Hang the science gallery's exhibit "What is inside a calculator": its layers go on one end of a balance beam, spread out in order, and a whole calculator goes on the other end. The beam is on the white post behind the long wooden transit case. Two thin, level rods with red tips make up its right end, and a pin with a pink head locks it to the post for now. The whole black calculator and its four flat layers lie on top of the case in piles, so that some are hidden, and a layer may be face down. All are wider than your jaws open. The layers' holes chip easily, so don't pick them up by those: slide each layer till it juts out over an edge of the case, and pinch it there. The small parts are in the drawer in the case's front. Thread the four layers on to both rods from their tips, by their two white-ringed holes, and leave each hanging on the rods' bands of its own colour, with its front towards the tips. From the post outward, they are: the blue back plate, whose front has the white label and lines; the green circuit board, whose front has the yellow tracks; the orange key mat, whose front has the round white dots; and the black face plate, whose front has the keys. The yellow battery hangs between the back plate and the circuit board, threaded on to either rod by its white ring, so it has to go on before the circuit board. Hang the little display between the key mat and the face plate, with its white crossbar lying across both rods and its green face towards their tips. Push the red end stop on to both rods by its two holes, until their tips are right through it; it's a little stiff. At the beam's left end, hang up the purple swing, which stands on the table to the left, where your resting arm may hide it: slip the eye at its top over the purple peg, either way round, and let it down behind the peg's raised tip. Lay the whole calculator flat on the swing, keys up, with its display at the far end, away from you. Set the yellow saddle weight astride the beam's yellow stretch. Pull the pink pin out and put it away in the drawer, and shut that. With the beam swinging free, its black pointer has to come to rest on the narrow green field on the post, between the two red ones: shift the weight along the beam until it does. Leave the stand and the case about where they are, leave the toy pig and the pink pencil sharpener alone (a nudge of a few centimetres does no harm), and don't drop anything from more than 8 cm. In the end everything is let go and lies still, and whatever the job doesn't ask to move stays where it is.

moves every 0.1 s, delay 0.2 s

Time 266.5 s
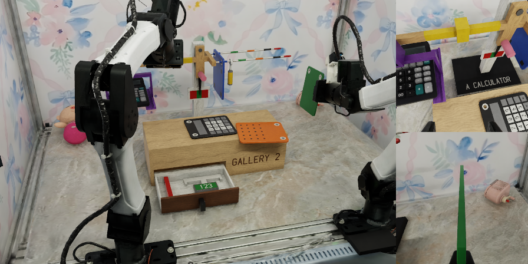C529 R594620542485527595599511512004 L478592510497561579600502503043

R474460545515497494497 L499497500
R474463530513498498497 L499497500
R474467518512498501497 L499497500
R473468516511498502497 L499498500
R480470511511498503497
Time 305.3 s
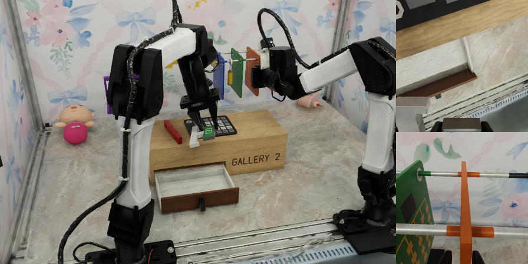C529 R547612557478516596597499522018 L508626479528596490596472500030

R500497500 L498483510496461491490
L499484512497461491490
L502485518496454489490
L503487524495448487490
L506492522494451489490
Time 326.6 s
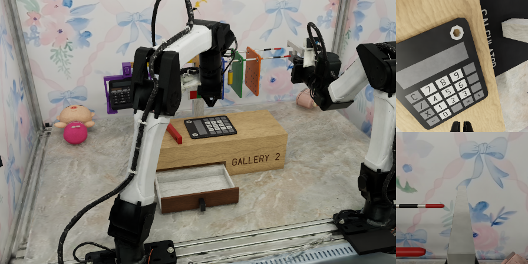C529 R581606565481488597598500520010 L511625515504594533512467594000

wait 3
R498501504 L496507512501500499500
R497501508 L493513524
R495500511 L490520533
R494496512 L488524538
R496494508 L489520539503501498500
R498495504 L492514539505502497500
R497497501 L496510534506502497500
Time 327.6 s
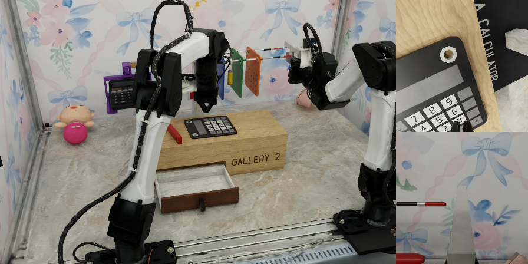C529 R579608568480489597598500520010 L507633521502595530511470595000

R493498499500502500491 L497509530505502497500
R488498498 L499509522504501498500
R485498498 L500509518504501498500
R482497497 L500506513504501498500
R481497497 L499506510503501498500
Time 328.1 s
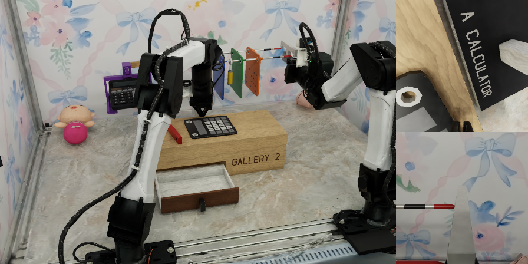C529 R576608568480488597598500520010 L504641530503595531511469594000

R479497496 L498506506
R478498497 L498505505
R479498497500503500491 L498504504
R479498497500503500491 L498504504
R479498496 L500504501
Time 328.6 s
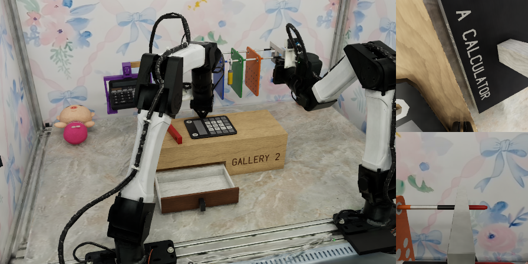C529 R567607566480488597598500521010 L505643532504594533511467594000

R480497497 L502503498
R484498498501501500491 L503504492
R487498499 L504504486
R494499500 L505504479
R498497501 L507504474
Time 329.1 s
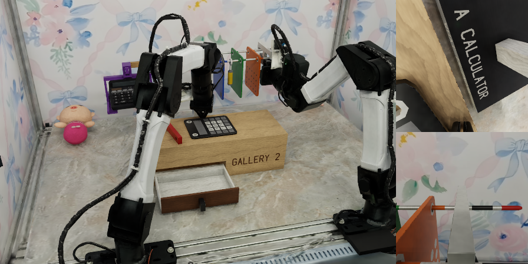C529 R556608563480489597598500521010 L505643532504593535511464593000

R501496501 L507504470497500500500
R502496501 L507504468496500500500
R502497501 L506505468495500500500
R501499501 L505505468495500500500
R502500501 L504505470495500500500
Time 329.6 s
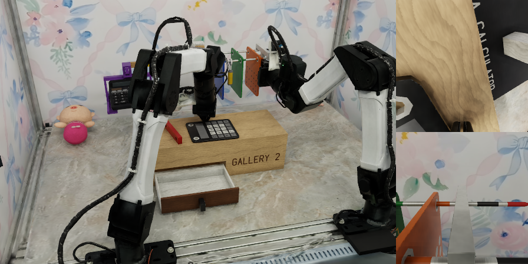C529 R554609563480489597598500520010 L507643525504592538511462592000

R502501501 L503505471495500500500
R502501501 L503505474495501500500
R502501500 L502505475494501500500
R502501500 L501505480494501500500
R502501500 L500505483494501500500
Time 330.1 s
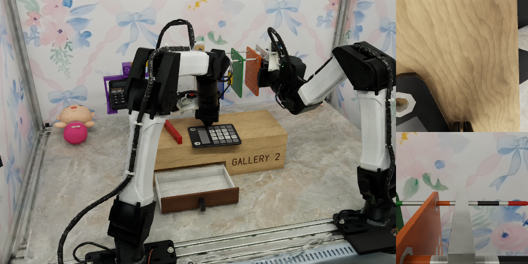C529 R554609563480488597598500520010 L509643518504592538511462592000

R502501500 L500505485495501500500
R502501500 L500505485495501500500
R502501500 L497505489494501500500
R502501500 L495504492493501501500
L493499493493501501500
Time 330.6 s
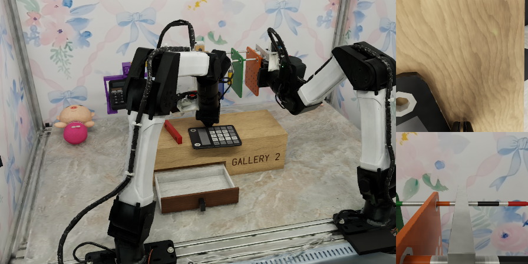C529 R554609563480488597598500520010 L509643517504592538511462592000

L493494494493500501500
L496494498495500501500
L497491503
L498490505500500499500
L499488508
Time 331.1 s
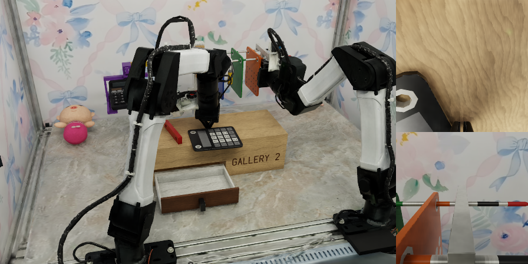C529 R554609563480487597598500520010 L509643514504595532512468594000

L499486509503500498500
L500484511504500498500
L499485511504500498500
L499488511503500498500
L499490510503500498500
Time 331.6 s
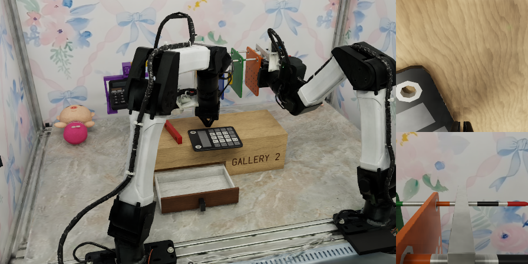C529 R554609563480487597598500520010 L509640513503595530512470595000

L499492510503500499500
L499493510503500499500
L499493510503500499500
L499494509
L499497506
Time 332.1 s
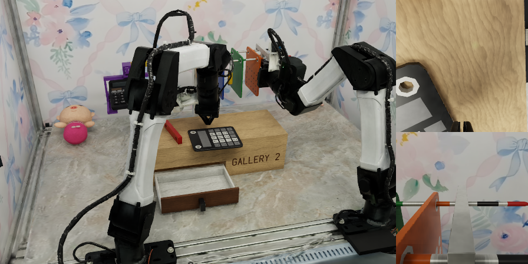C529 R554609563480487597598500520010 L509639514504595531512469594000

L501499503
L501500502
L501500502
L502499502
L501499502
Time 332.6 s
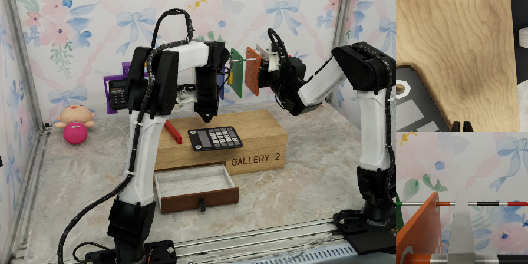C529 R554609563480487597598500520010 L508638515504595532512468594000

hold
hold
hold
R500501500499500500514 L494489492503507507500
L486478485507513514500
R500501500499500500510 L481467478510517518500
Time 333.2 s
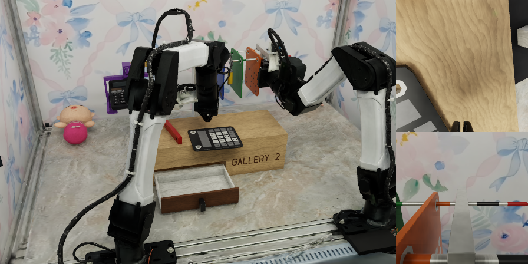C529 R554609563480487597598500520010 L508638516504594533512467594000

L478457472512519519500
L477453473513519519500
L474457473513519520500
R502498491 L469465475512520522514
R505498483502500501500 L466468478512521523506
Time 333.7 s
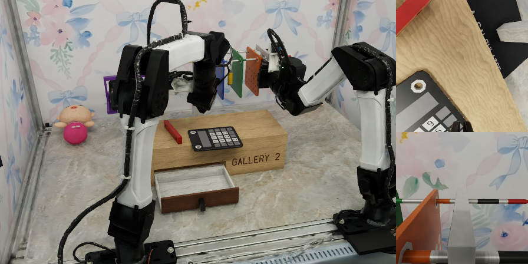C529 R554610563480488597598500520022 L503626509498590544536460584000

R508497475 L463466482515523523507
R507490472504501503500 L460464486517524523500
R507483470506501503500 L455464488519525524511
R508481470506502503500 L453464491520526524508
R509486463506502500500 L453466492520529525512
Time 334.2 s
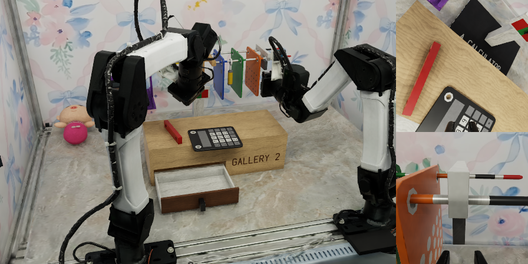C529 R556616556480493598598498520022 L491615501493581558567461563010

R509490457505503496500 L456467492520531526508
R500491460506502489500 L459468492520534526512
R493488468508503483500 L463469492520535527509
R486487476509503478500 L465470492520535527512
R483490477508503474500 L469471492520535527508
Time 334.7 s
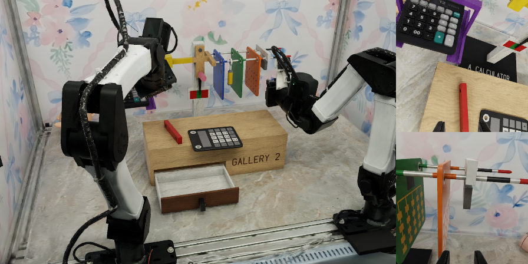C529 R557616541479493598597491520022 L469605495493566575591473532028

R482490477508503473500 L468474491518529524510
R482491478508503472500 L466477491516523522507
R482493479507503471500 L484482495512518515500
R482495479506503471500 L502487499509515510500
R482493479506503472500 L515491502507513506500
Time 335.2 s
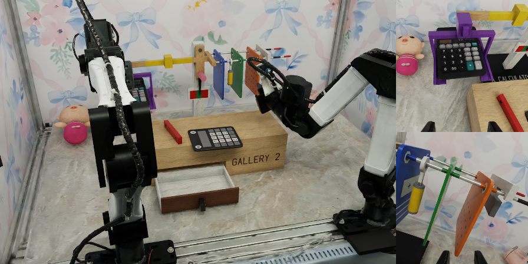C529 R547615532475492596589460520022 L446598491496552586600495508043

R481491479507503473500 L512492501506509503500
R482490480507504475500 L509493501505506502500
R483488480507504476500 L507494501505504501500
R483490475507505475500 L505494500504503501500
R482492470508506474500 L504495500503501501500
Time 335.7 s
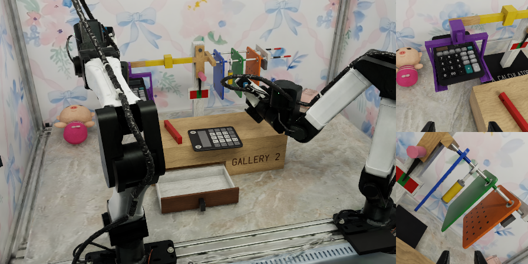C529 R538617522471496596569430518022 L447596491502548588600500497043

R479499459507506473500 L502496500
R478505452507506473500
R477515448506506472506 L498501500
R477521447505506472506 L498502500
R478521447505507473506 L498502500
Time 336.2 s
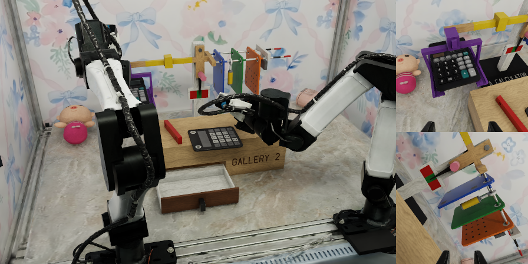C529 R527620504469498595542410511023 L449594491504545589600501495043

R478520446505506474500 L498502500
R474517444505504477500 L498502500
R470516442505501479500 L498502500
R480510463503502486500 L498502500
R493505484502503491500 L499502500
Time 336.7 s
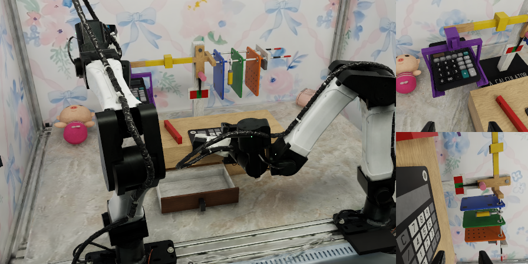C529 R515629479467502594510401506029 L449595491504545589600502495043

R503502500501505496500
R504500505501505498500
R502498504501504500500
R501497503500503501500
R500497502
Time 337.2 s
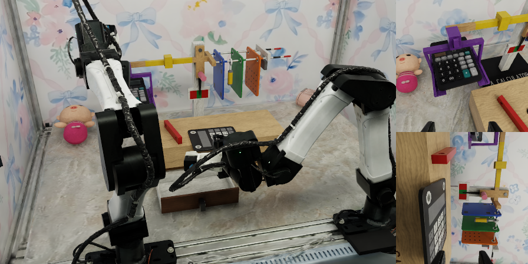C529 R511632471466504594498400503029 L448595491503545589600502496043

R499498501
hold
hold
hold
hold
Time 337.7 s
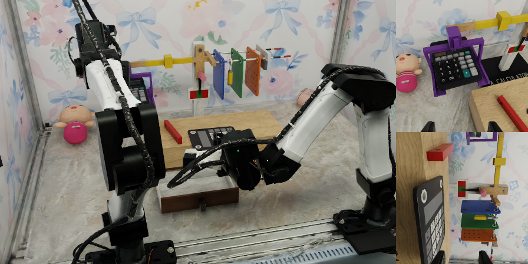C529 R511631472469503595499400503029 L448595491503545589600502496043

R497509503500500503507
R494518506500500504507
R493527509500499503508
R494529509500498502505
R495522511500497501500
R496517513500497500500
R496511515501497500500
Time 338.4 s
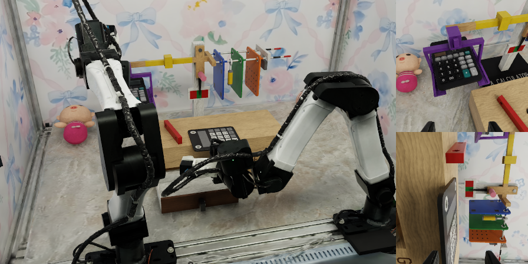C529 R510640475471503596501400503040 L448595491503545589600502496043

R496509514501496499500
R496506508501496499500
R496504507500496499490
R497503506500496499490
R497503507500496498495
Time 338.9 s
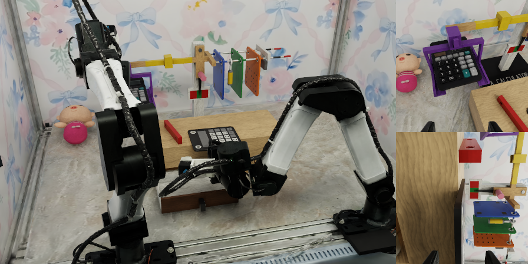C529 R509643481471502596501400503038 L448595491503545589600502496043

R497503507500497498494
R497503507500497499494
R497503507
R497503506
R497502503
